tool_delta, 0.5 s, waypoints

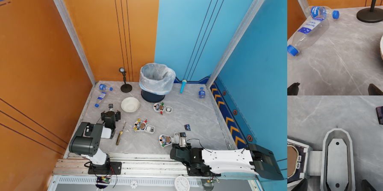R 250 837 262, -3 72 70, 100 0 4, 69. L -246 803 495, -24 40 89, 97 16 19, 93. Camera 865, 1 77 64, 100 -1 0

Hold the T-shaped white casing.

R493503511500500498499 L500500500
